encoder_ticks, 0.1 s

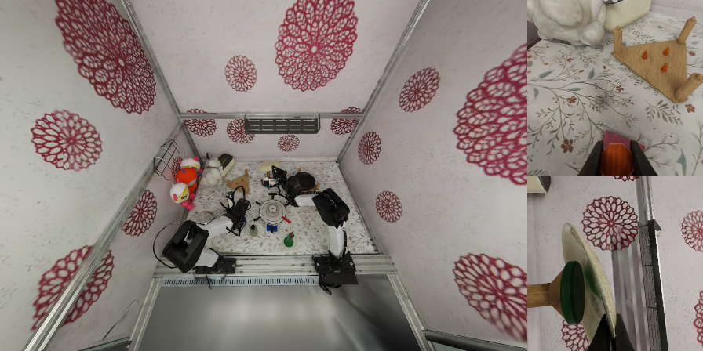R joints 31 120 64 64 1 -89, 493 -9 220, 85 50 15, -13 -8 99, 4. L joints -30 81 28 7 -43 -35, 325 243 81, 79 32 -53, 38 -93 0, 24. Camera -129 58 897, 64 0 -77, -1 -100 -1
2395,3412,2777,2773,2059,1030,4,1703,2974,2367,2123,1560,1651,24

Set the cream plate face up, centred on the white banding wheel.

2397,3412,2775,2765,2063,1030,0,1703,2964,2367,2129,1558,1651,12
